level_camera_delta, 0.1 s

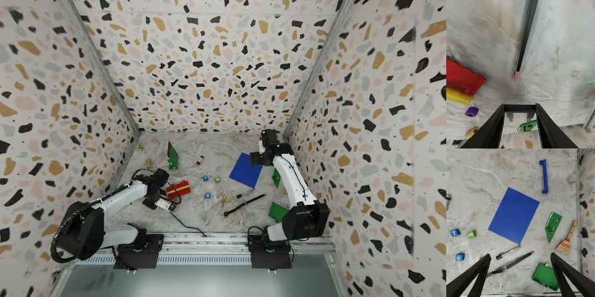R 219 657 470, 0 90 44, 100 -1 1, 93. L -323 833 312, -17 98 5, -40 -2 -91, 47. Camera 872, 3 76 64, 100 -4 0

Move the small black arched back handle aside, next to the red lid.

R500500500 L501497502502500499456
